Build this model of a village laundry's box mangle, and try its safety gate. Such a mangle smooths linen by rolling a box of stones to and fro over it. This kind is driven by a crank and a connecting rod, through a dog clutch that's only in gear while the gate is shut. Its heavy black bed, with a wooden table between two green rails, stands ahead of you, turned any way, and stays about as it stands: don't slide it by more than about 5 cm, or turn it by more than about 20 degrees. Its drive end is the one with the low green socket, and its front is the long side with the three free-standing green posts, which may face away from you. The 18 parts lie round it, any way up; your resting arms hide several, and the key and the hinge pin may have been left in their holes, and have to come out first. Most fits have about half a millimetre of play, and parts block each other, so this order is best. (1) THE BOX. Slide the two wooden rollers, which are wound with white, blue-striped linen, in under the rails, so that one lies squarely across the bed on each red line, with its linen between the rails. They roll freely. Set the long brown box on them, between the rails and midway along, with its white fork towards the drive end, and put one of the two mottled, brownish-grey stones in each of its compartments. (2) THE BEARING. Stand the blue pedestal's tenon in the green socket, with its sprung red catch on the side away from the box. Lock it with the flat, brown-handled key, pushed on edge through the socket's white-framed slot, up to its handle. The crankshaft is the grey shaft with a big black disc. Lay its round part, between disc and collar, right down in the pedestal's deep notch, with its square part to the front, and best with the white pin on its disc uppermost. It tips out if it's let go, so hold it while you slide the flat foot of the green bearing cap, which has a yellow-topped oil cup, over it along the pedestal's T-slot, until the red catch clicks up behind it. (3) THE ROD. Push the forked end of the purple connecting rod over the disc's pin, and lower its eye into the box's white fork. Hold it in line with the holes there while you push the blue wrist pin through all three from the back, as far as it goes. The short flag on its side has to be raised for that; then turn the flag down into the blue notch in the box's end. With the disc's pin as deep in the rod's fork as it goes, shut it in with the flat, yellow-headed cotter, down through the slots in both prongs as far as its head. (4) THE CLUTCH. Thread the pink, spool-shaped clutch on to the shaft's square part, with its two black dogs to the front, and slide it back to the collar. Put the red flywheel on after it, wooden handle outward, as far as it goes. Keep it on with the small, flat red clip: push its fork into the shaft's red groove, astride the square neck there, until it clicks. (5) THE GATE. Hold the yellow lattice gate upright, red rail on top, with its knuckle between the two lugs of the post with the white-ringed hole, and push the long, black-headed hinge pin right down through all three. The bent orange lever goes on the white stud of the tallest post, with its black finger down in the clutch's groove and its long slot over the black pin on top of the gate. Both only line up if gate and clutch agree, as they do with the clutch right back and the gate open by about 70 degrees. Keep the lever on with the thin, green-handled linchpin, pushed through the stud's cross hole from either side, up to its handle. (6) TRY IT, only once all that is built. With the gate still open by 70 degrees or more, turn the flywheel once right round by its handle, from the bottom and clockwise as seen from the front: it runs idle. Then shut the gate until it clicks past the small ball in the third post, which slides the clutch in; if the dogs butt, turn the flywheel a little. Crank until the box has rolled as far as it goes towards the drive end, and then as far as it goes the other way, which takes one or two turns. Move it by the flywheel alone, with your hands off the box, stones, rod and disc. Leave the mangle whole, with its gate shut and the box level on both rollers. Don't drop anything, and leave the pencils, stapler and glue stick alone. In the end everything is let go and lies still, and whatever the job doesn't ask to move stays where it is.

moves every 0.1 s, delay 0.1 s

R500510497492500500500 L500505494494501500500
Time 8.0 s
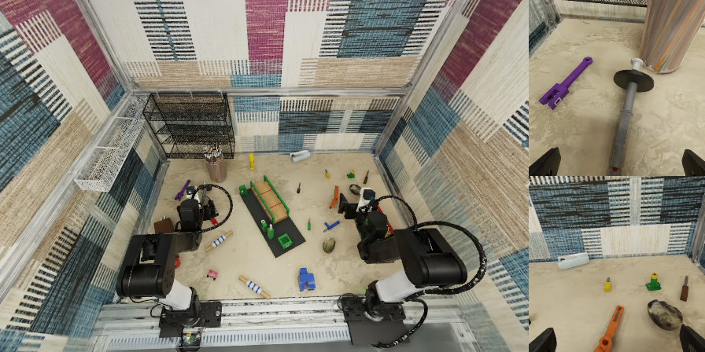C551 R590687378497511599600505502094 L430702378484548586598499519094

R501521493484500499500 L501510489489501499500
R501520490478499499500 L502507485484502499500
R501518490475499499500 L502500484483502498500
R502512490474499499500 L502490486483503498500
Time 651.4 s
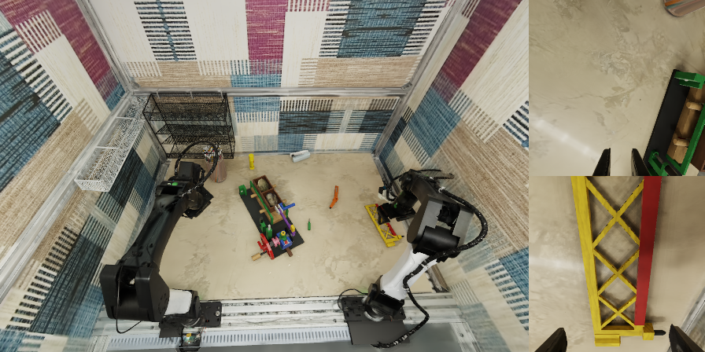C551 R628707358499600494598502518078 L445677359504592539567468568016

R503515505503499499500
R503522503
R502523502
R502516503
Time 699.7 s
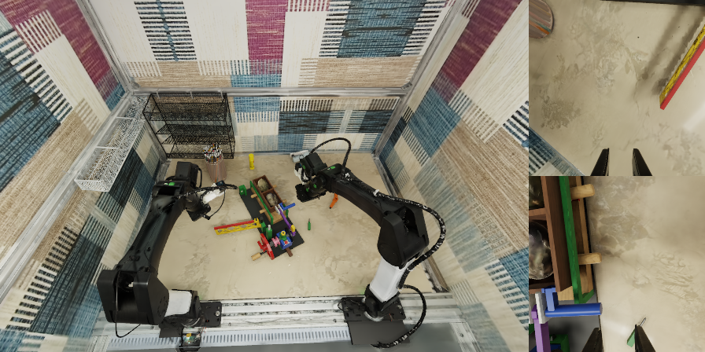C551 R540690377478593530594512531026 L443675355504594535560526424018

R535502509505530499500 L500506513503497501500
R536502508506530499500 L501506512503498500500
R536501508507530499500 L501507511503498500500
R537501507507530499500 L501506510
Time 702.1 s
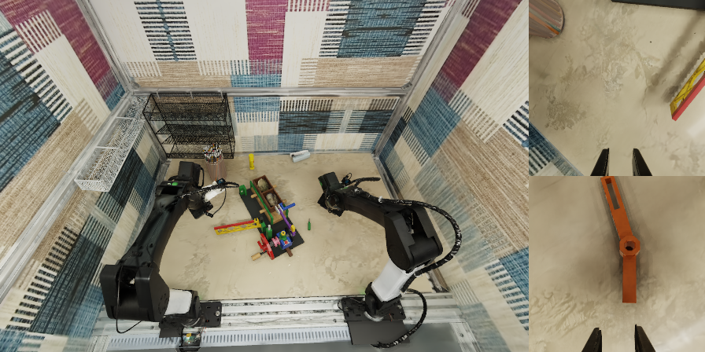C551 R571708377514589543582514444026 L443677358503592538562528427018

R510494498503503497500
R509494498503503497500
R508494499502503497500
R506495500502502498500
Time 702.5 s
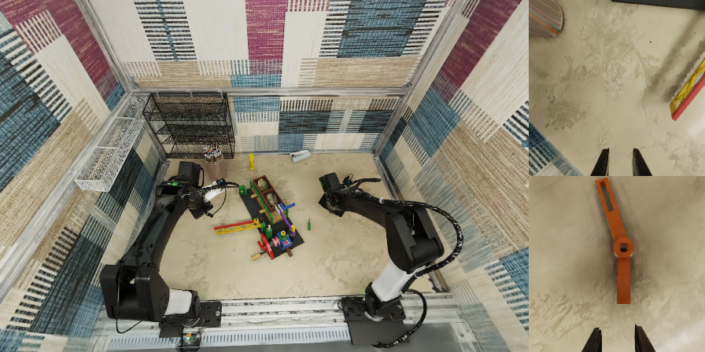C551 R572707377516588544581514443026 L443677358503592538562528427018

R504498500
R502499499
hold
hold
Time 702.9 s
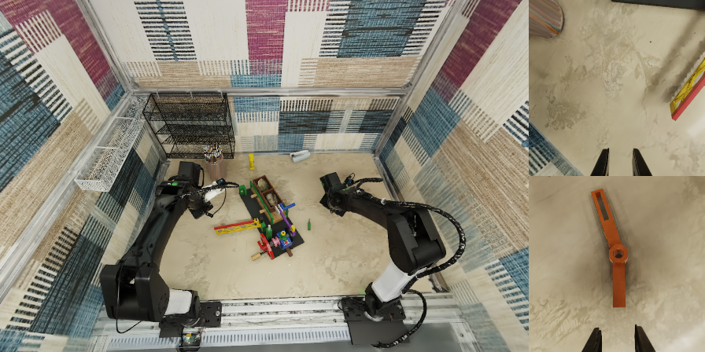C551 R574706377518587545580513442026 L443677358503592538562528427018

hold
R500506506501499500500
R501511512502498501500
R503516514
R504521513
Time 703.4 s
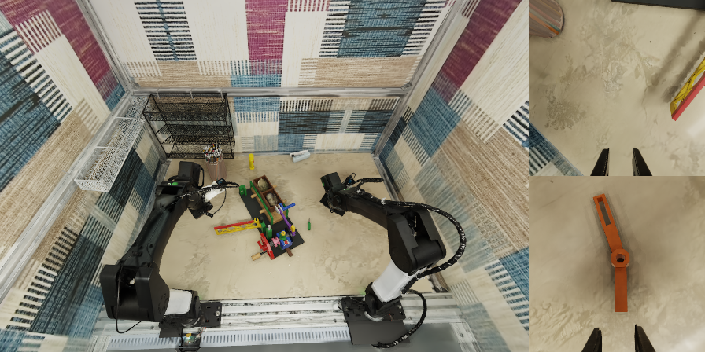C551 R575706379518586548580516442026 L443677358503592538562528427018

R501521508498497500500
R498520506497497500500
R497518506497497500500
R498518506497497500500
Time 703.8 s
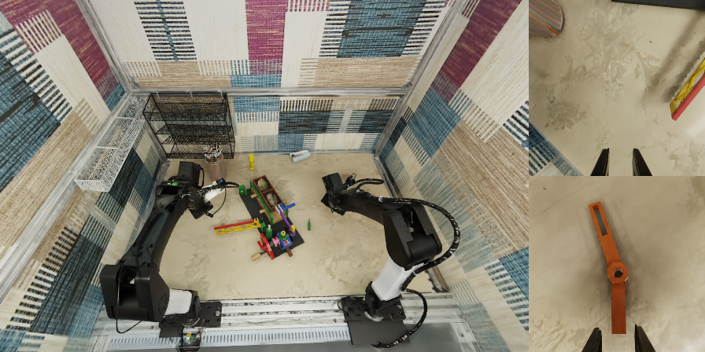C551 R576710381519586548580515442026 L443677358503592538562528427018

R498516505498497501500
R498514505498497501500
R498515504497497501500
R498519502496498500500
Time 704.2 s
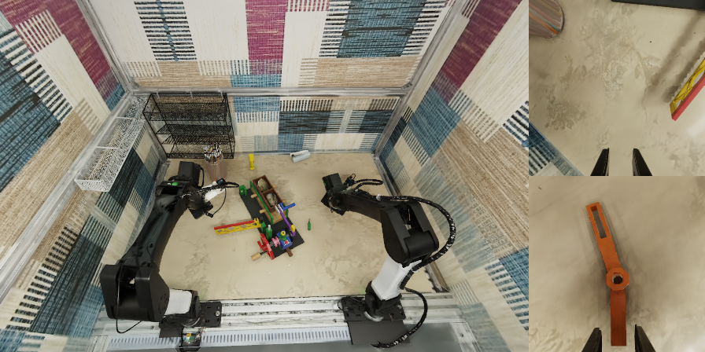C551 R577712382519586548580515442026 L443677358503592538562528427018

R497517500496498500500
R497513501497498501500
R496509501498498501500
R496509501498497501500
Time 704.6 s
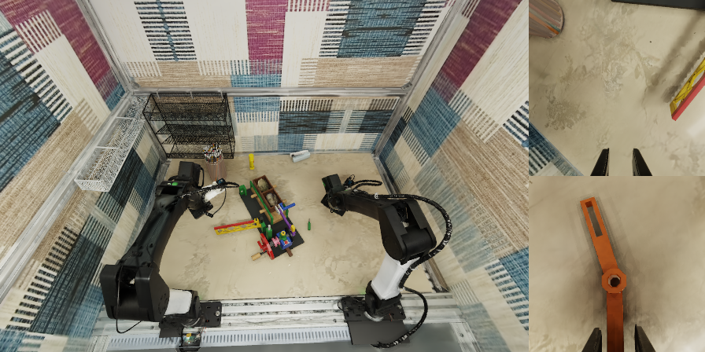C551 R577714382520586547580514441026 L443677358503592538562528427018

R497509500497497501500
R496509500497497501500
R497509500497498501500
R497506500
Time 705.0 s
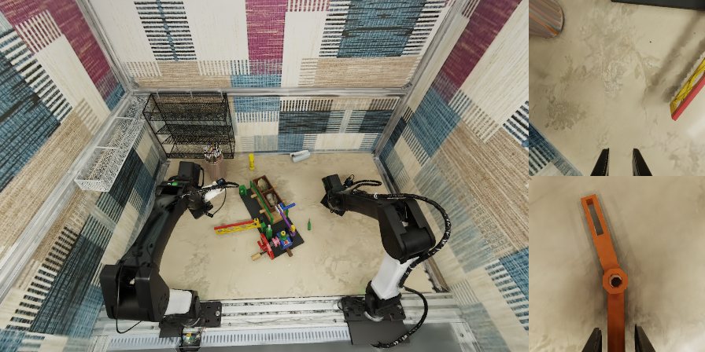C551 R577716382519587545580513442026 L443677358503592538562528427018

R498502501
R499498502
R500498502
R500498503
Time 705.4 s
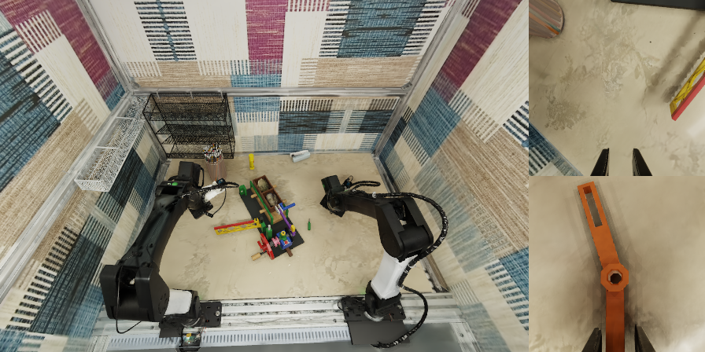C551 R576717382518588544581513443026 L443677358503592538562528427018

R500498502
R500498502
R500498502
R500498501
hold
R500500500500500499473
R500500500500500499473
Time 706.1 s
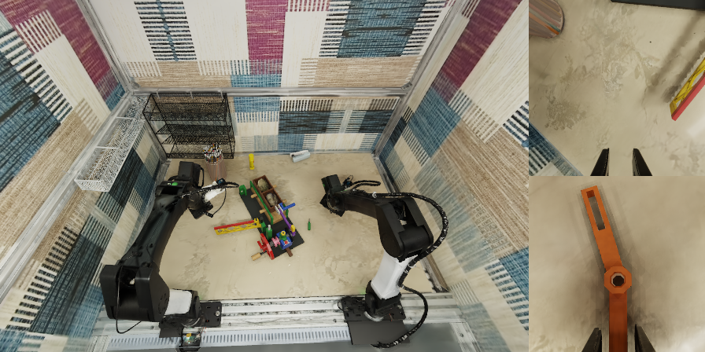C551 R576716383518588545581513443019 L443677358503592538562528427018

R500500500500500499488
R500500500500500500488
R500500500500500500488
R501495497499500499490
R502489495498500499490
R502484495
R502478495
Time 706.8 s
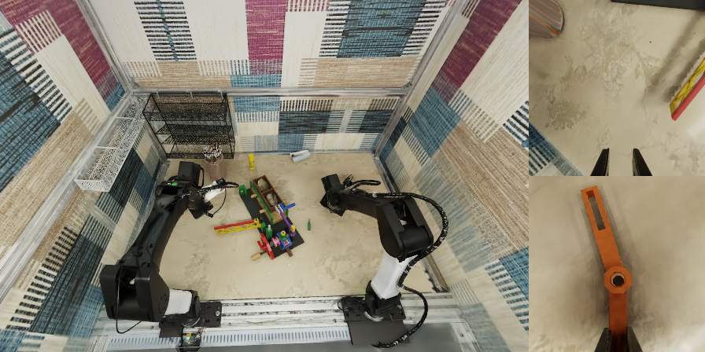C551 R576716382518588544581512443012 L443677358503592538562528427018

R501473498501500500490
R500469501
R500475500
R501484498
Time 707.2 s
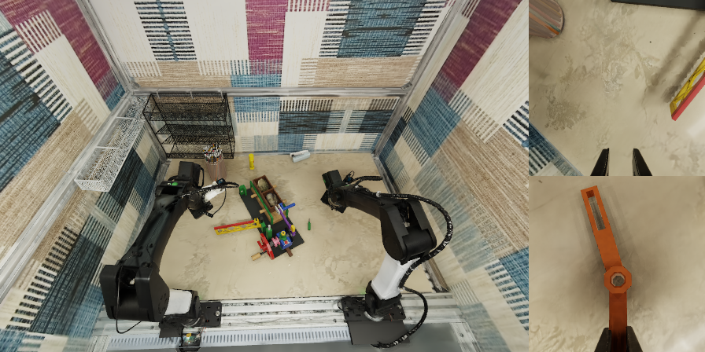C551 R576709384518588545581513443012 L443677358503592538562528427018

R502491495
R502494494
R501493496
R501493497
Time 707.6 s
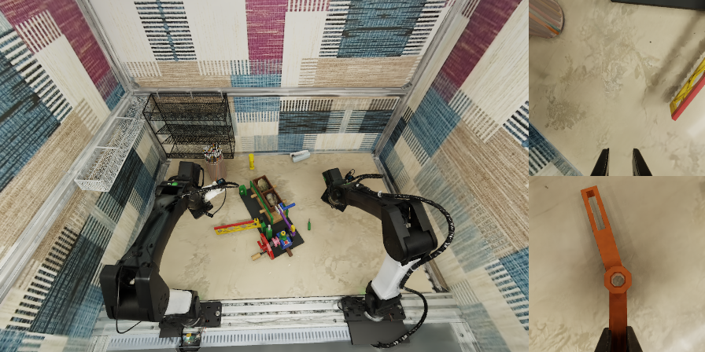C551 R576709383518588544581512443012 L443677358503592538562528427018

R501493497
R501495498
R500498499
hold
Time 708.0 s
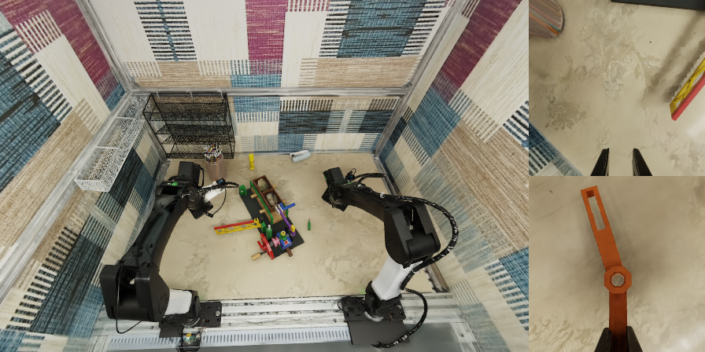C551 R576706383518588545581513443012 L443677358503592538562528427018

R501502499
R501502499
R501502499
hold
R500502499
R500502499
R501502499
R501502500
R487497496500493499490
R472491492500487498490
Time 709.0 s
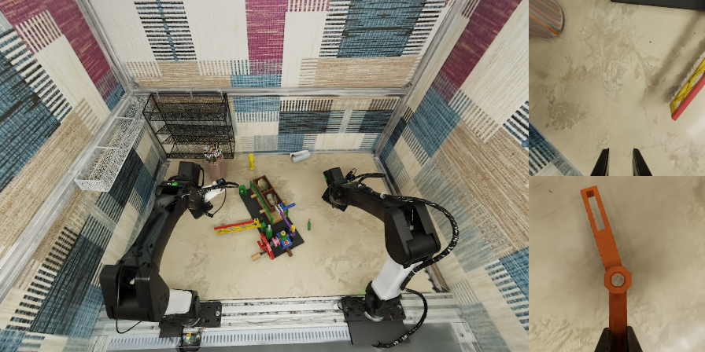C551 R576707383518588545581513443012 L443677358503592538562528427018

R472490492500486498490
R465484491501484498490
R466482490501483498490
R467482490501484499490
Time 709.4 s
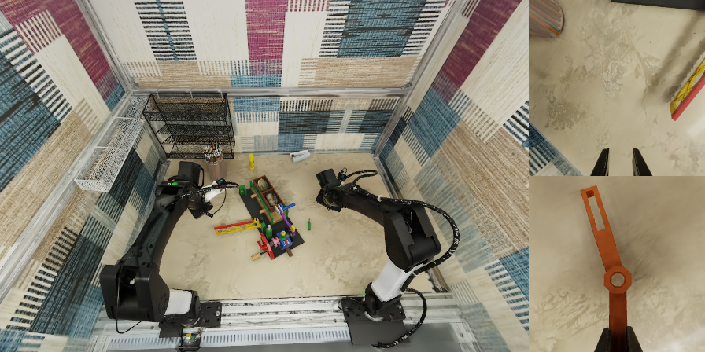C551 R567704380513587547589510457012 L443677358503592538562528427018

R464480488502483499490
R463478488502483499490
R465479489502484500490
R464478487502483500490
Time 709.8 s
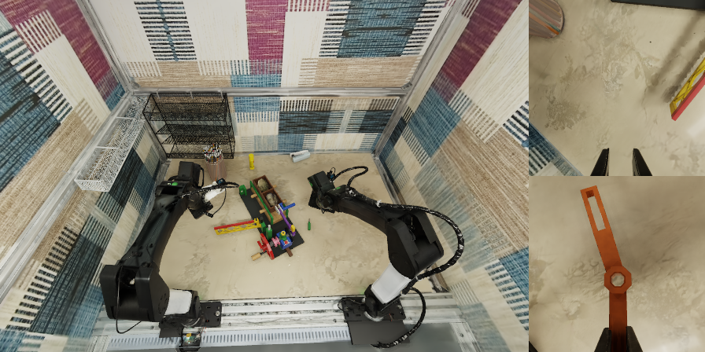C551 R556700375506587549596508473012 L443677358503592538562528427018

R462476487503482500490
R464476488503484501490
R462475486504482501490
R462476484504482502490
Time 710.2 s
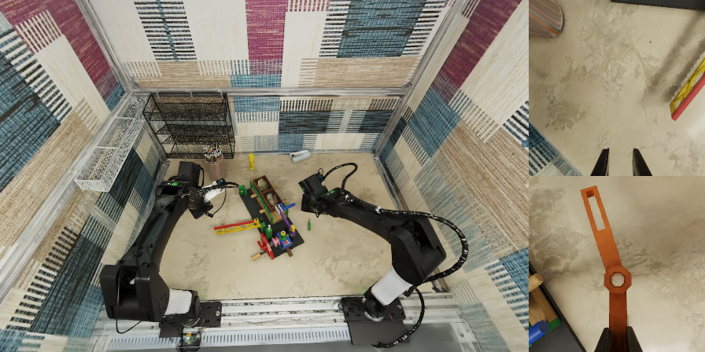C551 R547696371500586551599507488012 L443677358503592538562528427018

R466479484503484502490
R464480481503482502490
R463482479503481502490
R466483481503483502490
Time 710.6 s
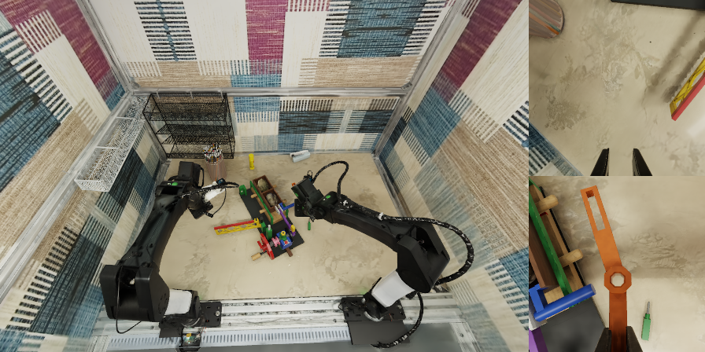C551 R536691365491584553600506508012 L443677358503592538562528427018

R465484477503482502490
R465486475503481502490
R470488477503483502490
R470489474503482502490
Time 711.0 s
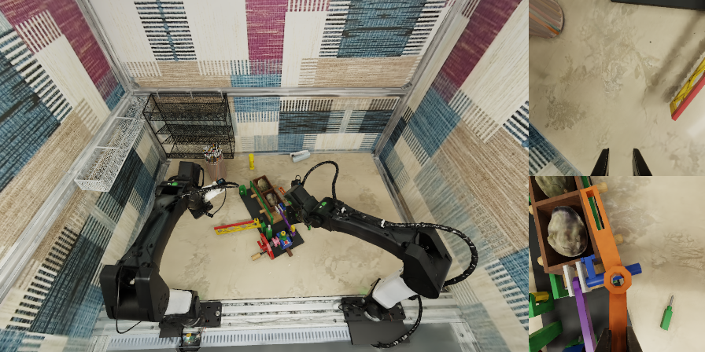C551 R528688359483583554597505523012 L443677358503592538562528427018

R469491471503482502490
R471492475502484503490
R471492475503484504490
R475493479503486504490
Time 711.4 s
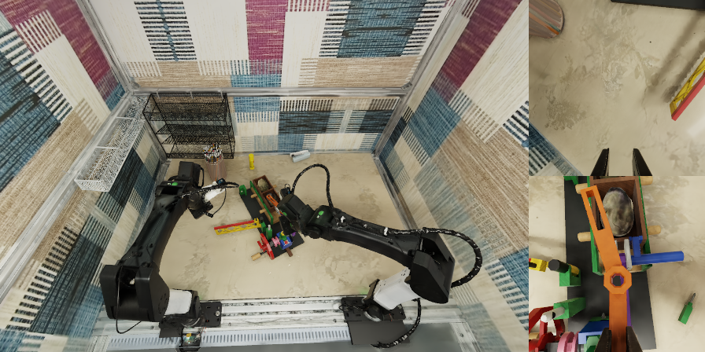C551 R520686350475582552591502541012 L443677358503592538562528427018

R477494479503486504490
R477493481502488504490
R482493487501491505490
R485494489501493505490
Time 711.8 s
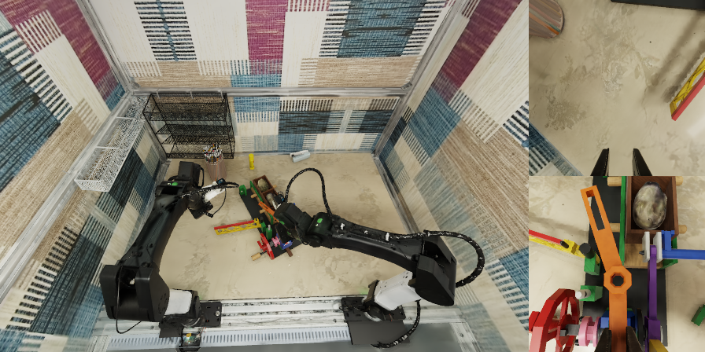C551 R515686344469581550586501551012 L443677358503592538562528427018

R487496490501494505490
R487497489500494504490
R487497489500494504490
R487496489500494504490
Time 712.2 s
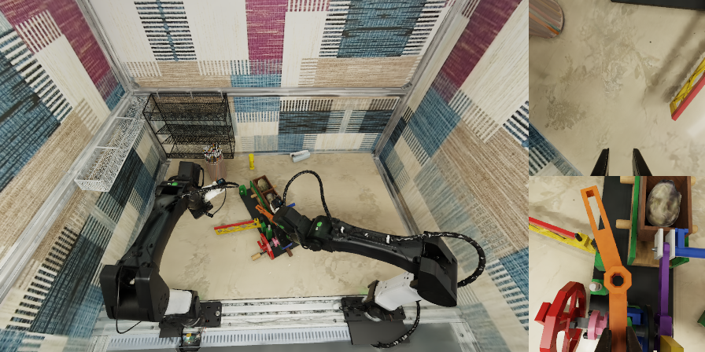C551 R514686341467581549584501555012 L443677358503592538562528427018

R487497489500494504490
R488497490500495504490
R489496493500496505490
R490495495500497505490
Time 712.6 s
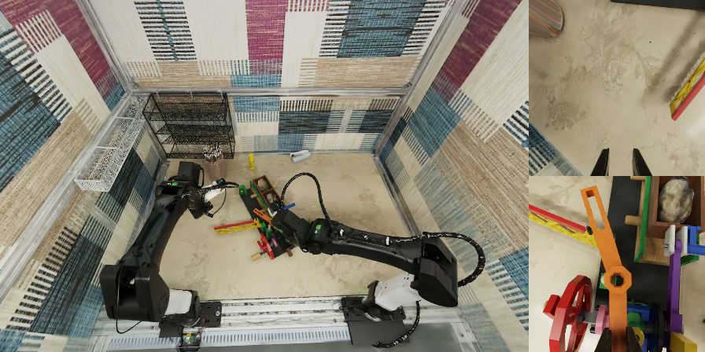C551 R513687339466581548582500557012 L443677358503592538562528427018

R491494497500497505490
R491494497500498505490
R491494497500498505490
R491494497499498505490
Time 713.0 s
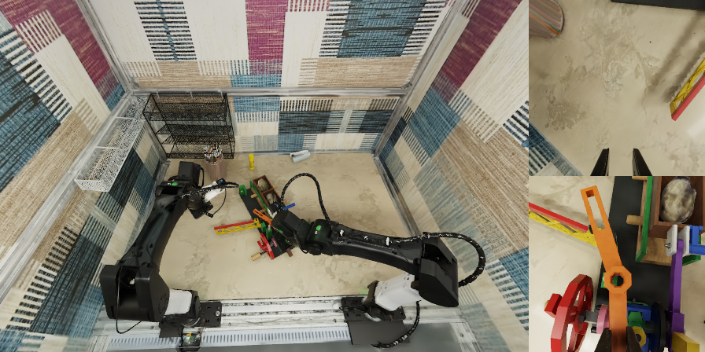C551 R513687339466580548582500558012 L443677358503592538562528427018

R492495498499498504490
R494497498499499503490
R497497499
R498498500
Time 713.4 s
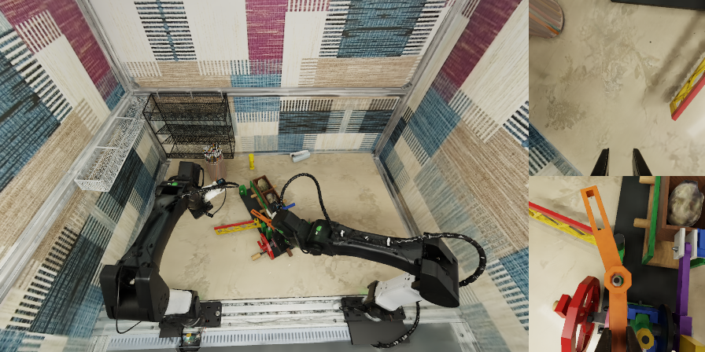C551 R511686338462580547581503559012 L443677358503592538562528427018

R499498500
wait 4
R500500502
R500501504
R500502503
R501504503
R501504503
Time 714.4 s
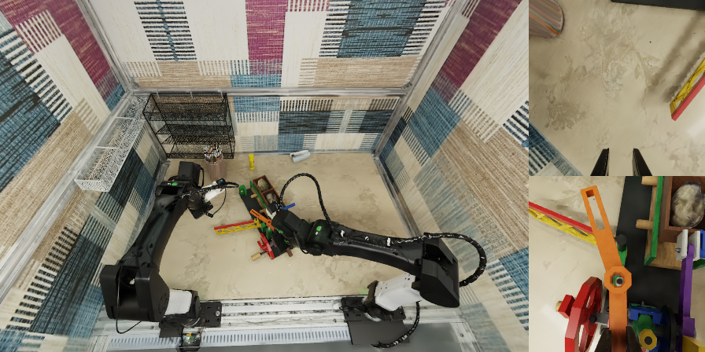C551 R511686338461579547580504559012 L443677358503592538562528427018

R502505503
R502505502
R502506501
R503506501
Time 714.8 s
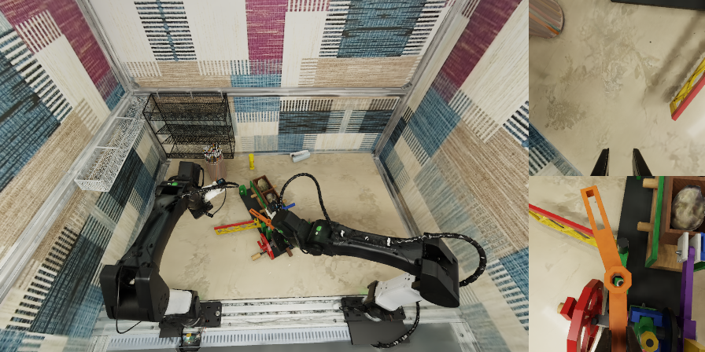C551 R510686338461579547580504559012 L443677358503592538562528427018

R503506501
R503506501
R503505500
R502504501
R501503500
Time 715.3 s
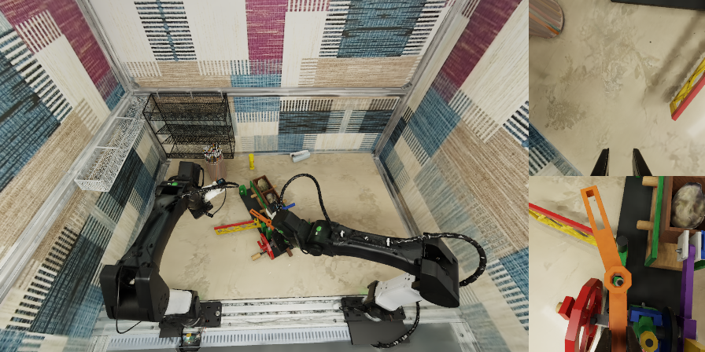C551 R511686338461579547580504559012 L443677358503592538562528427018

R501502500
R500502500
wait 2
R500503501
R499504501
R499506501
R499507500
R500507500
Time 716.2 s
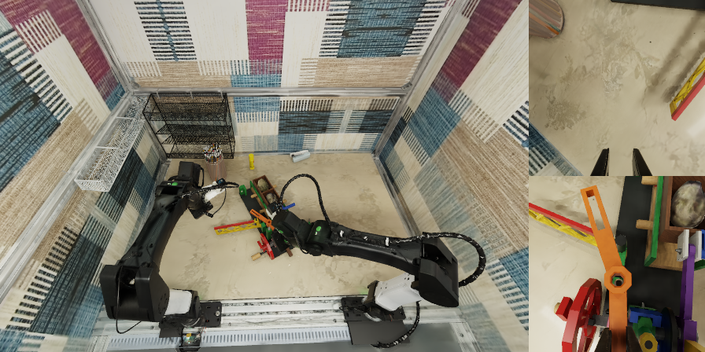C551 R511688339461579547580504559012 L443677358503592538562528427018

R500507500
R500505500
R500503500
hold
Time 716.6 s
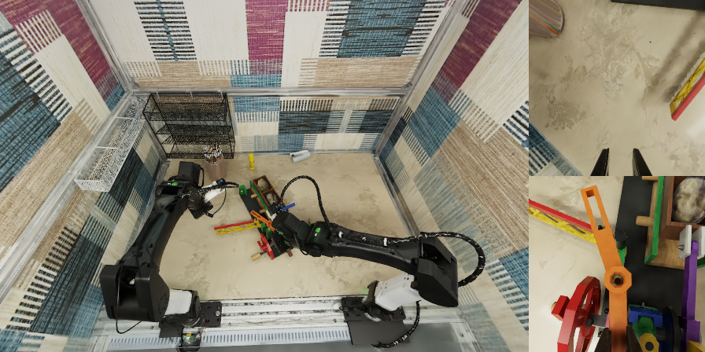C551 R511689338462579547580504559012 L443677358503592538562528427018

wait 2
R499504500
R499507500
R500507500
R500505500
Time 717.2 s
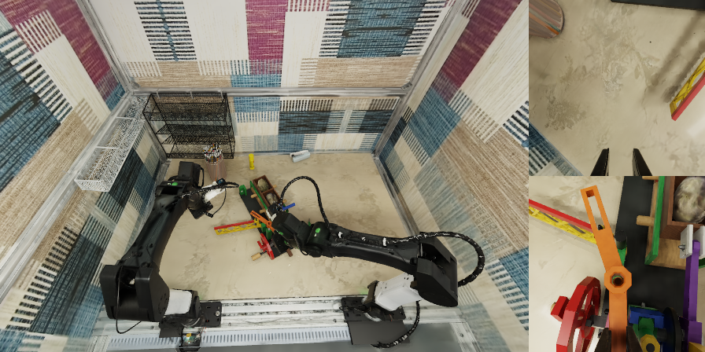C551 R511690338462579547580504559012 L443677358503592538562528427018

R499502500
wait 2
R499502501
R498504501501500501490
R498507501
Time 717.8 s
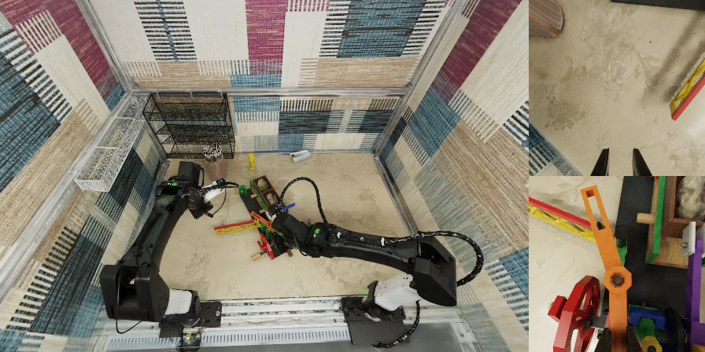C551 R511691338462580547580504559012 L443677358503592538562528427018

R498508501
R498505501
R498503501
R498502501
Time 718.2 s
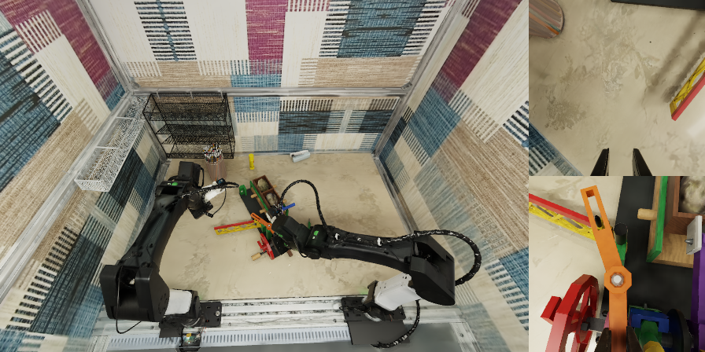C551 R511694338461579547580504559012 L443677358503592538562528427018

R499504501
R499507500500500500490
R499507500
R499506500
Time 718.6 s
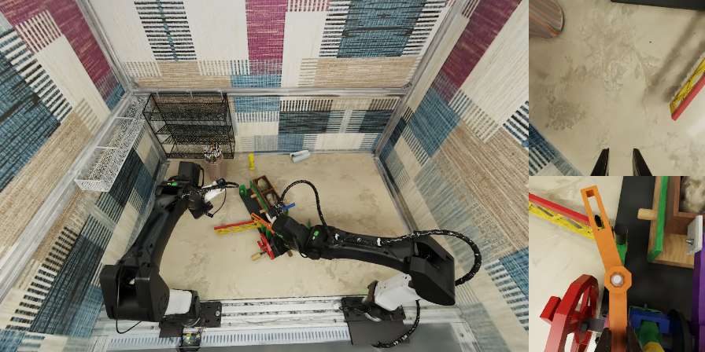C551 R511694338461579547580504560012 L443677358503592538562528427018

R499506500
R499506500
R499507500
R499506500
R499506500
R499506500
R499506500
R499506500
R499506500
R499506500
R499506500
R499506500
R500507499499500499490
R502507499498500498490
R501506499
R501505499
R501505499
R501505499
R501505499
R501505499
R501505499
R501504499
R501504499
R501503499
R500498499
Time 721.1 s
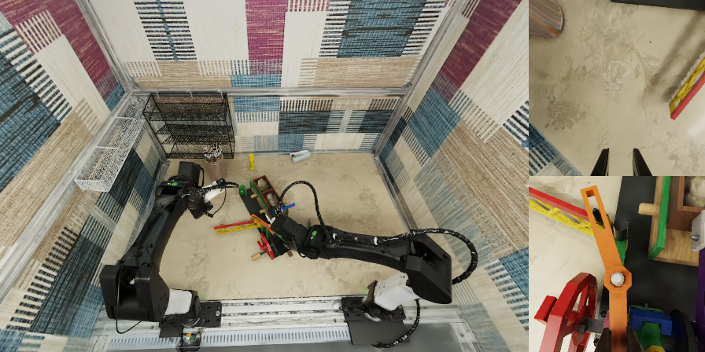C551 R511696338463581546580503560012 L443677358503592538562528427019

R501497499
R501497499
R501497499
R500497499
R501497499
R500497500
R501498500
R500498500
R500498500
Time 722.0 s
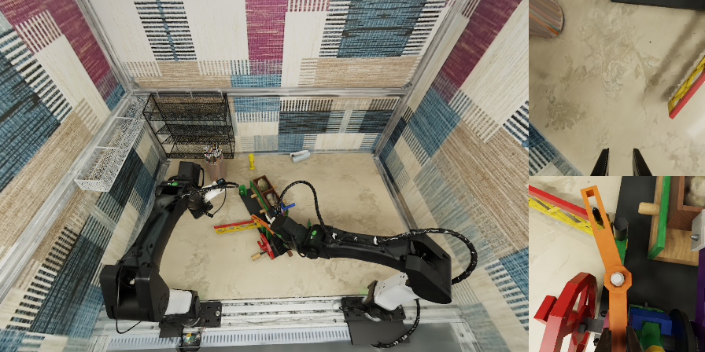C551 R511695338463581546580503560012 L443677358503592538562528427019

R500498500
R500498499501502500490
R499499499501504500490
R499500499501504500490
R498501499501504500490
R499502499501503499490
R499502500
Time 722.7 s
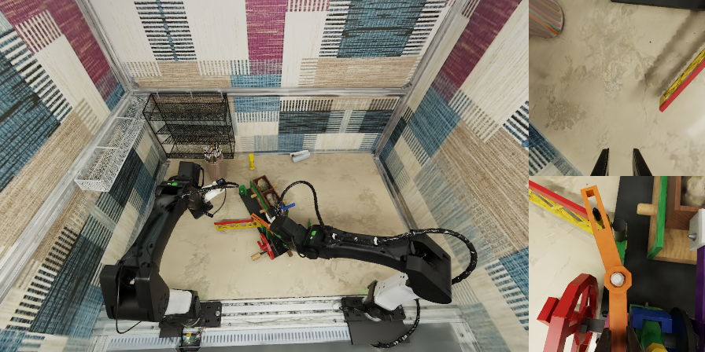C551 R511695338463580547582504557012 L443677358503592538562528427019

R499502500
R499503500
R499503500
R499503500
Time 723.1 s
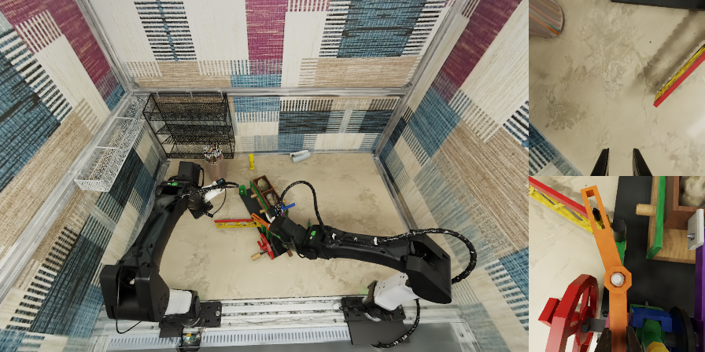C551 R511695338464580547583503556012 L443677358503592538562528427019

R500503500
R500503500
R500503500
R500502500
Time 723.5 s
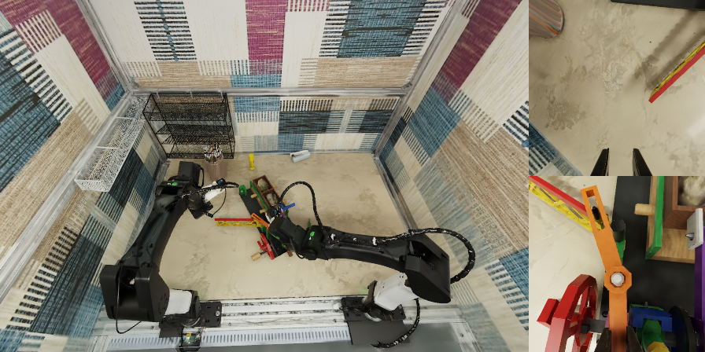C551 R511695338465580548583503556012 L443677358503592538562528427019

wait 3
R499502500
R499502501501500501490
R499504501
R499504501
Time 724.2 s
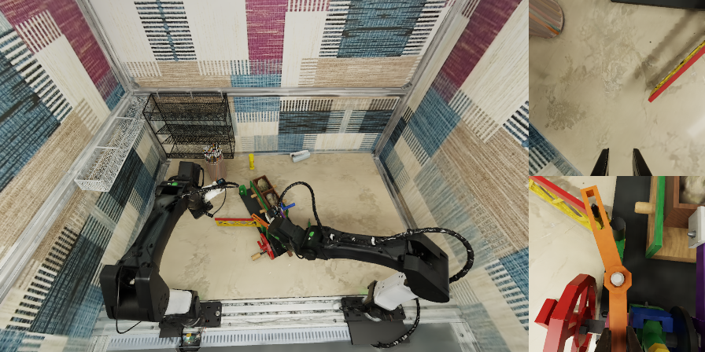C551 R511696338465581548583502556012 L443677358503592538562528427019

R499505500
R500505500
R500504500
R500503500
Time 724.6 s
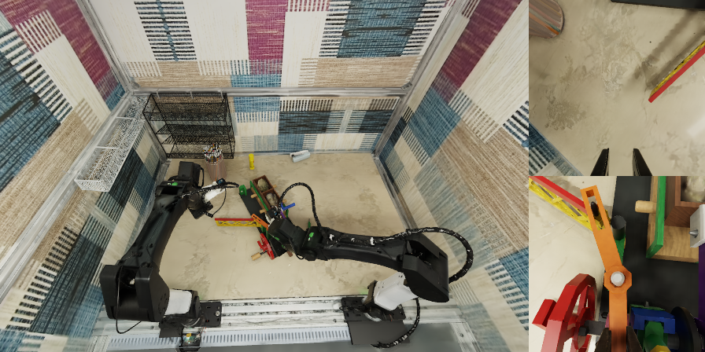C551 R511697338465580548583502556012 L443677358503592538562528427019

R500502500
R500502500
R500502500
hold
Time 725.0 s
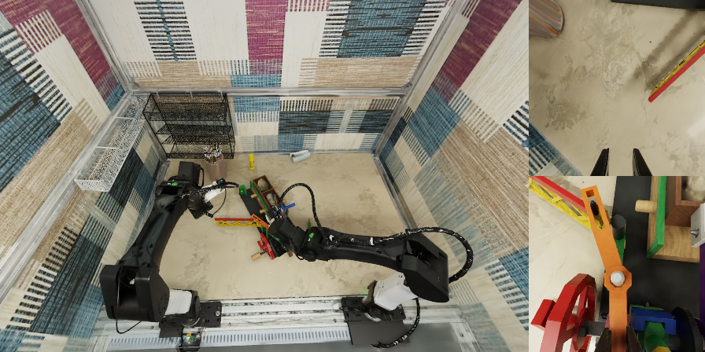C551 R510697338465580548583502556012 L443677358503592538562528427019

hold
hold
hold
hold
